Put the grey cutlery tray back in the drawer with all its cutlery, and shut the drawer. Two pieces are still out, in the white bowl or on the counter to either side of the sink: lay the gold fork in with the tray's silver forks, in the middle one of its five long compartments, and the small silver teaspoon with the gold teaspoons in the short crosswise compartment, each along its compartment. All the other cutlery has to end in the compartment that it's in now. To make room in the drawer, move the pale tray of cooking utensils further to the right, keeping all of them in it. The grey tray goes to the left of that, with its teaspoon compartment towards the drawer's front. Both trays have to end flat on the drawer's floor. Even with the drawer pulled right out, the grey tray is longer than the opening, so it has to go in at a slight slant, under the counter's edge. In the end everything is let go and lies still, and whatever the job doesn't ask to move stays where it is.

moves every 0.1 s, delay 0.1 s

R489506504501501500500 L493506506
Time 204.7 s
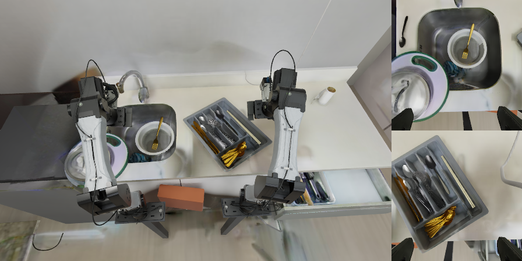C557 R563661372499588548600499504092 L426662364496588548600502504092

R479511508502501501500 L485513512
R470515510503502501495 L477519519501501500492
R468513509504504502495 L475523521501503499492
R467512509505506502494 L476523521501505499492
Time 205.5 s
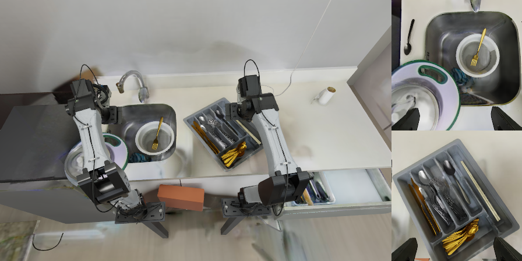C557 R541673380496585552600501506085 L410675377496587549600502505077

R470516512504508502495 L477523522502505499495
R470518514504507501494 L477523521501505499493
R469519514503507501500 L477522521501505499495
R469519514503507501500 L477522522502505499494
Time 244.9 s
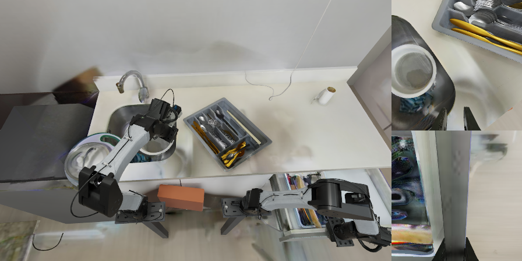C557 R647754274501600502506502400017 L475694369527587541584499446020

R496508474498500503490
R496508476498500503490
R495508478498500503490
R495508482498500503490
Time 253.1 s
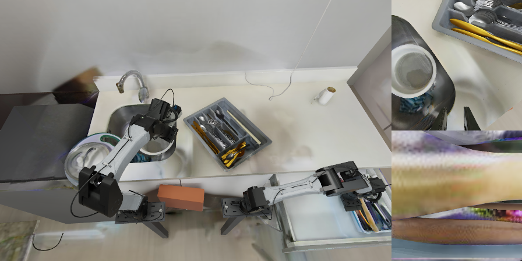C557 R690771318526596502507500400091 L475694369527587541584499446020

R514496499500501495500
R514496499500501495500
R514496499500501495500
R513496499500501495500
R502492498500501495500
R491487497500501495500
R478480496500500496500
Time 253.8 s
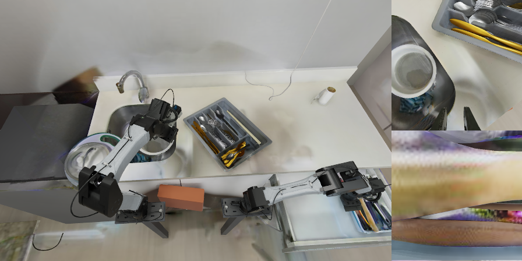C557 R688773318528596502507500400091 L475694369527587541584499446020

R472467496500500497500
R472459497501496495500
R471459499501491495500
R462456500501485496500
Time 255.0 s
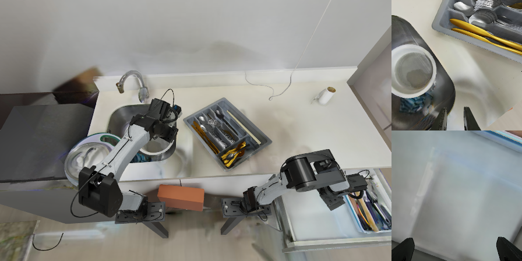C557 R645739316529595514545500411091 L475694369527587541584499446020

R461474513502481498500
R463476517503481498500
R463477520503481498500
R463478525503481498500
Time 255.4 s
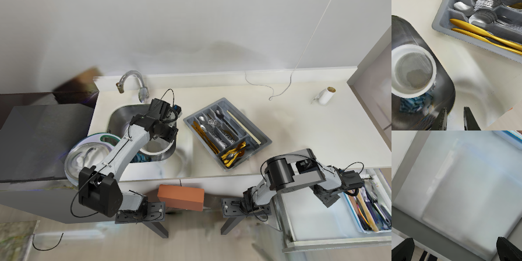C557 R632729319526594521561501421091 L475694369527587541584499446020

R463480527503481498500
R463481528503481499500
R464482529503482499500
R464483529504482499500
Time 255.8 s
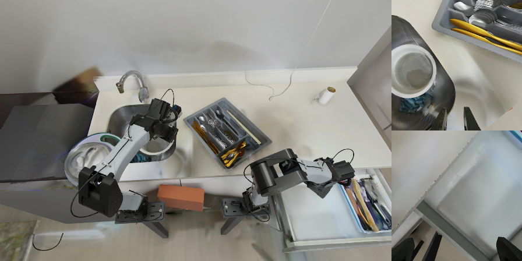C557 R622721327523594526574500433091 L475694369527587541584499446020

R463483528504482500500
R463484527503483500500
R464483528503483500500
R465481528504483499500
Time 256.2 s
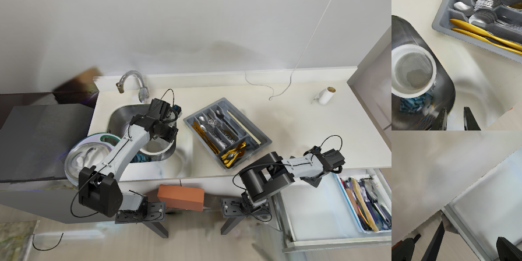C557 R613717334518593531584501446091 L475694369527587541584499446020

R467479528504484499500
R469476529505484498500
R470474530505484498500
R470474530505485498500
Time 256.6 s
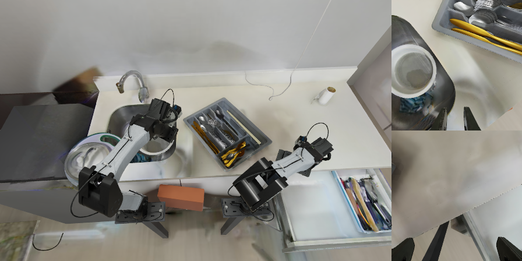C557 R601711343511593534594502465091 L475694369527587541584499446020

R469475529505485499500
R468477528505486499500
R467479528505486499500
R466481529505486499500
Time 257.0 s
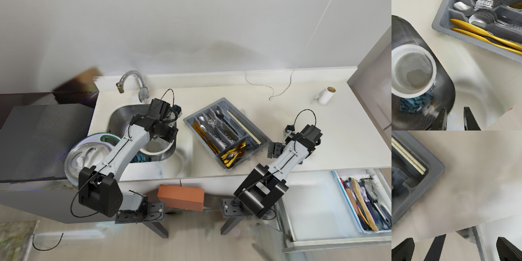C557 R591706353505592538598501483091 L475694369527587541584499446020

R466483528504487500500
R466486527503488500500
R467490527502489500500
R467495526501490500500
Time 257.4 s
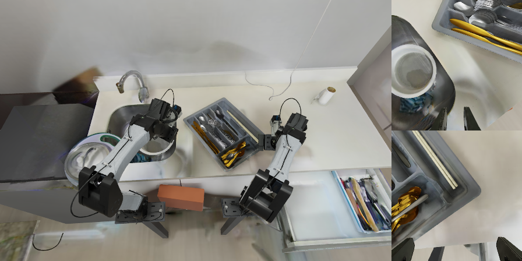C557 R581702361500591541600501498091 L475694369527587541584499446020

R468496527502490500500
R469497529503490500500
R469498529503490500500
R468499528502490500500
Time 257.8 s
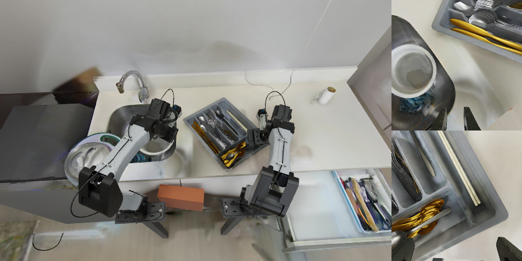C557 R568703371492591540599502515091 L475694369527587541584499446020

R467499528502490500500
R467499529502490500500
R467500529503489500500
R467500529503489500500
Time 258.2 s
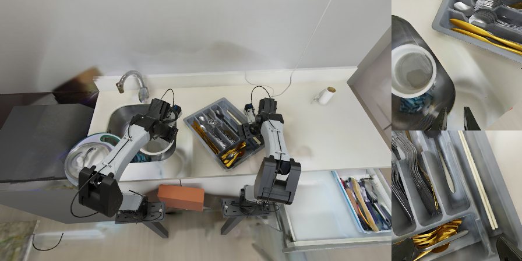C557 R558705380487591539596502528091 L475694369527587541584499446020

R466500529503489500500
R465499529502488500500
R465499528502489501500
R476498520503492501500
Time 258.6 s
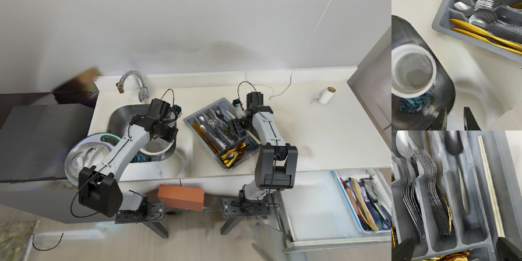C557 R549707387482591537592502539091 L475694369527587541584499446020

R477498518503492501500
R477497517503492501500
R475497519503491501500
R479497514502492501500
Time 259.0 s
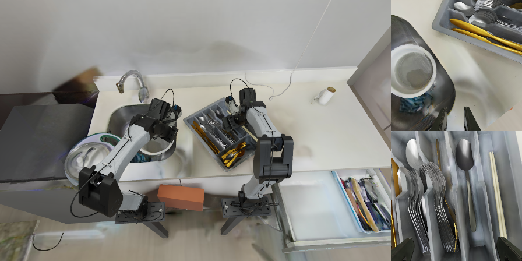C557 R542708393480591536589501546091 L475694369527587541584499446020

R482496513503493501500
R482496511503494502500
R483496510503494502500
R483497510502494502500
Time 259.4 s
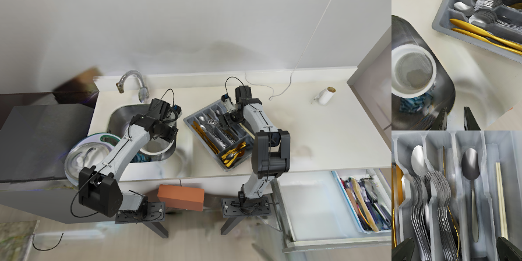C557 R539709396479591536587501550091 L475694369527587541584499446020

R484496510502494502500
R484496509502494502500
R484496508502494502500
R485496506502495502500
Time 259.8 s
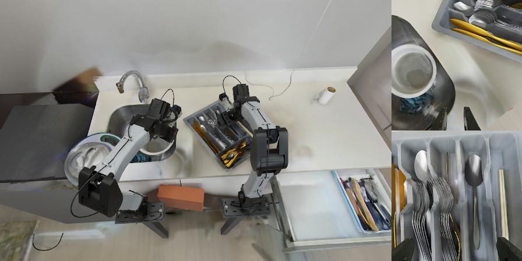C557 R537709399477591535585501553091 L475694369527587541584499446020

R488496504502496502500
R490496503502497502500
R491496504502497502500
R491496504502497502500
R491496504502497502500
R491496503502497502500
R491496504502497502500
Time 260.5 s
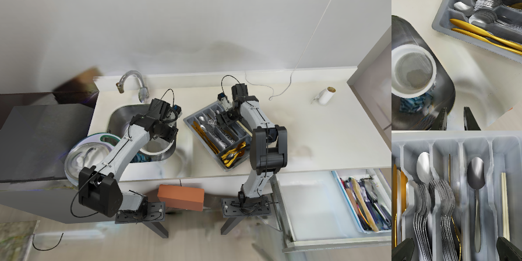C557 R536709399477591535584501554091 L475694369527587541584499446020

R492496503501498502500
R493497502
R493497502
R493498501
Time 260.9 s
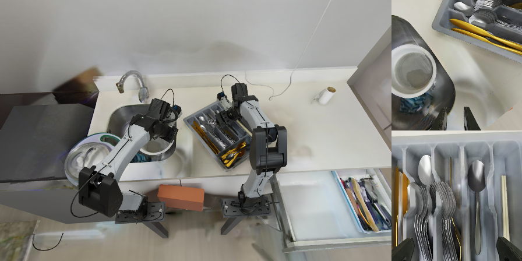C557 R535709399476590535584501555091 L475694369527587541584499446020

R494497501
R494497501
R494498501
R494497501
R494498501
R494498501
R494498501
R494498501
R494498501
R495498501
R497498502
R499499501
hold
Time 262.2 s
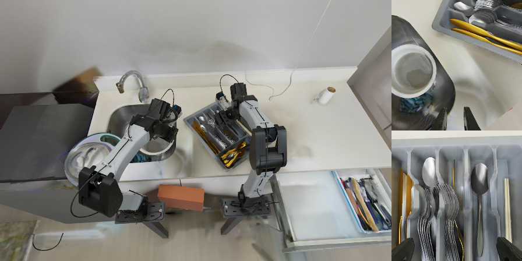C557 R534708400474590535583502556091 L475694369527587541584499446020

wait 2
R505507493
R511515485501499500500
R517525473
R521526466
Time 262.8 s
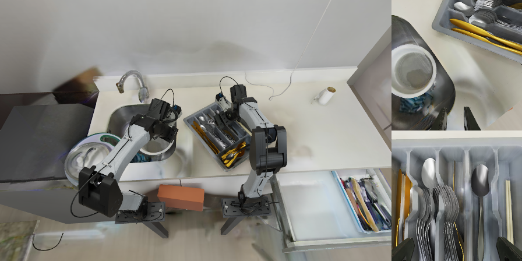C557 R534713397473590536582502557091 L475694369527587541584499446020

R519521473
R515518479
R510518485
R508518488
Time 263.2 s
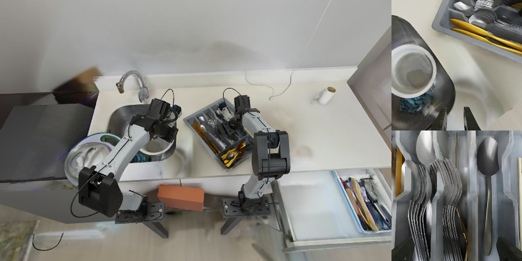C557 R538720392473589536582501557091 L475694369527587541584499446020

R507518491
R506521491
R507524490497500499500
R507527489496500499500
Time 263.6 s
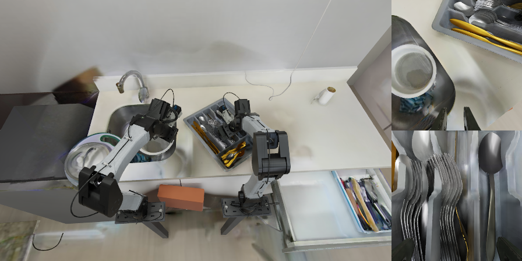C557 R538723392473588539582500558091 L475694369527587541584499446020

R507523489495500499500
R507516489496501499500
R507511490497501499460
R507511490497501499460
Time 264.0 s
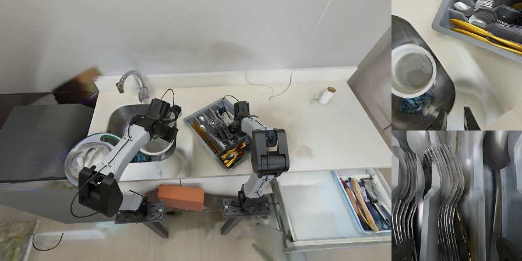C557 R538726392472588538581500558070 L475694369527587541584499446020

R507511490496501499460
R508511490497501499460
R508511490497501499460
R508511490496501499460
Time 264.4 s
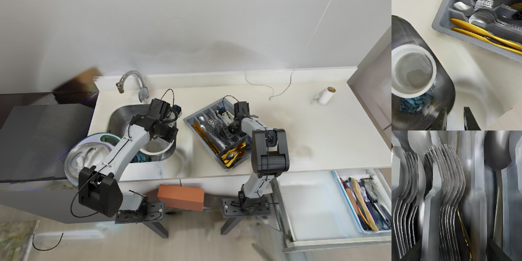C557 R538726392472588538581501558062 L475694369527587541584499446020

R506503494499501499490
R504496498501501500490
R502488502503500501490
R500481506505500502490
R499474510507500503490
R497466513509499504490
R496455515510499504490
R495445516511499505490
R494429517513499506490
R493415517515499507490
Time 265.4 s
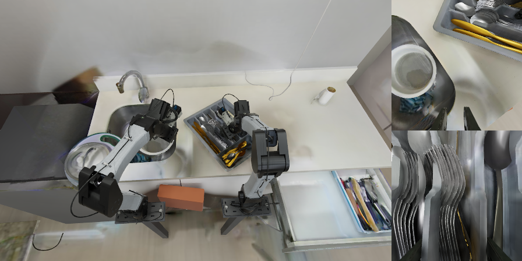C557 R538724391474590535581501559062 L475694369527587541584499446020

R492419518517499508490
R491427521520499508490
R490422520520499509490
R491430516518499508490
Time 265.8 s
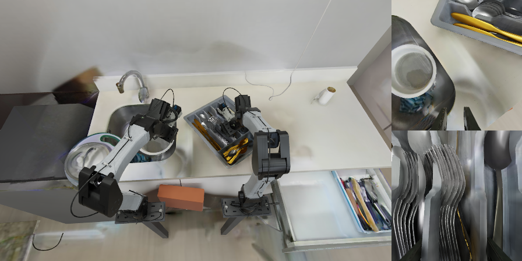C557 R539717392474590534581501559062 L475694369527587541584499446020

R491420515518499509490
R491424516519499509490
R491429516519499509490
R491435515519499509490
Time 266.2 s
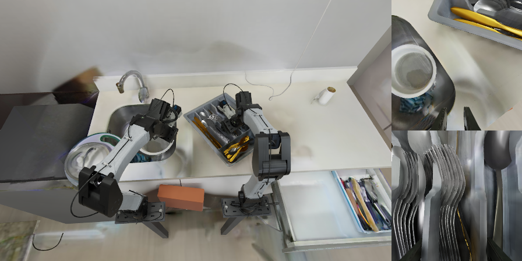C557 R539712392474590535581500559062 L475694369527587541584499446020

R491440513517499509490
R491441512517499509490
R491441513517499509490
R491441513517499509490
R491441512517499509490
R504442512517500508490
R516442511517501508490
R529443509517502507490
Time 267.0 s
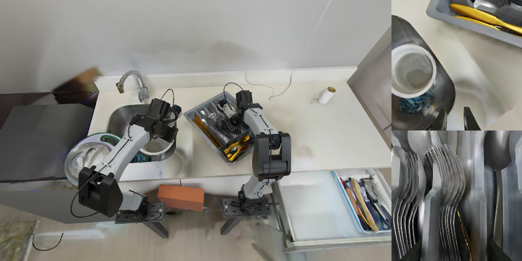C557 R541712392474590535582501558062 L475694369527587541584499446020

R535443509518502506490
R535445508519501506490
R532447507518500506490
R530448505518499506490
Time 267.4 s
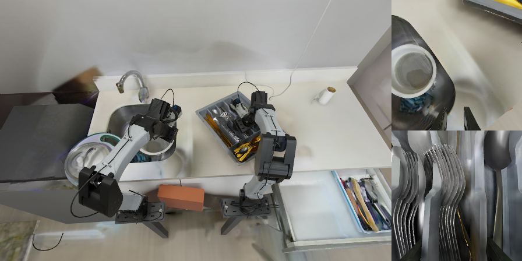C557 R557711392478590538586499551062 L475694369527587541584499446020

R530450505517498505490
R531450507518498505490
R531450509518498504490
R532450511518498504490
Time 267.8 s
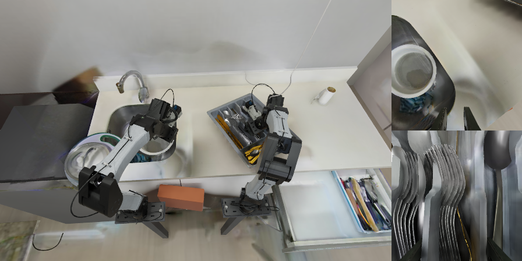C557 R570711388480590538588499548062 L475694369527587541584499446020

R533452512518498503490
R533456511517499504490
R533461508516499503490
R533462505515499503490
